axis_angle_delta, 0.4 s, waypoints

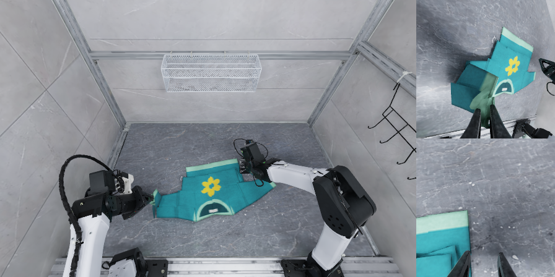R 417 -124 56, 63 2 -78, 4 -100 1, 30. L 206 274 154, 44 -43 -79, 36 -72 59, 11. Camera -47 64 799, 64 0 -77, 0 -100 0

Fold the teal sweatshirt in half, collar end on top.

right position: 0.0 0.0 0.0; gripper: 3.0
left position: -0.8 3.0 -7.1; rotation: -0.23 -0.50 -0.84 9.6; gripper: 0.0
